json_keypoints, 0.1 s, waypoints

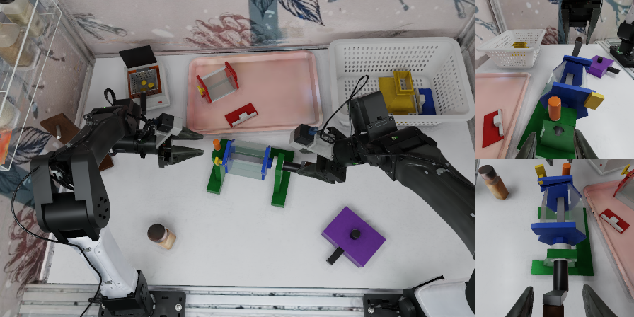R 298 -73 177, 12 73 -67, 99 -17 0, 49. L 352 171 156, 3 -97 -24, -100 -3 0, 35. Camera -11 7 905, 40 8 -91, 2 -100 -8
{"right": {"points": [283.5, -161.0, 256.9, 264.4, -67.1, 176.9, 332.2, -78.7, 176.7]}, "left": {"points": [348.3, 287.5, 185.1, 324.5, 170.2, 156.2, 379.8, 172.0, 156.2]}}

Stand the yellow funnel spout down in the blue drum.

{"right": {"points": [281.0, -186.3, 266.2, 264.9, -95.6, 181.8, 332.9, -110.2, 181.8]}, "left": {"points": [346.4, 287.1, 186.4, 323.7, 169.6, 157.0, 379.4, 172.0, 157.3]}}
